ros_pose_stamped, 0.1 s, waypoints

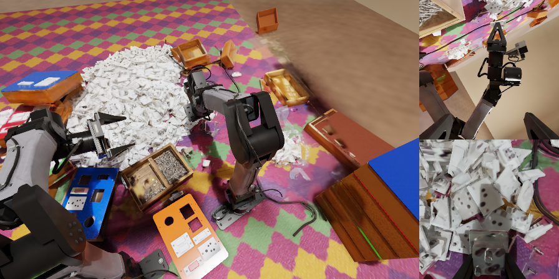R 387 -256 95, 52 -6 -85, -10 -99 1, 33. L 318 17 245, -1 -96 -30, 87 -15 47, 82. Camera -108 3 707, 47 -32 -82, -55 -83 0
right_pose: {position: {x: 0.3874, y: -0.2557, z: 0.0946}, orientation: {x: 0.960, y: -0.048, z: 0.274, w: 0.016}}
right_gripper: {position: 0.0330}
left_pose: {position: {x: 0.3176, y: 0.0169, z: 0.2445}, orientation: {x: 0.697, y: 0.403, z: -0.302, w: 0.511}}
left_gripper: {position: 0.0820}

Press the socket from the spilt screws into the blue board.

right_pose: {position: {x: 0.4155, y: -0.2131, z: 0.1349}, orientation: {x: 0.911, y: -0.099, z: 0.385, w: -0.112}}
right_gripper: {position: 0.0171}
left_pose: {position: {x: 0.3184, y: 0.0168, z: 0.2452}, orientation: {x: 0.698, y: 0.400, z: -0.298, w: 0.513}}
left_gripper: {position: 0.0817}
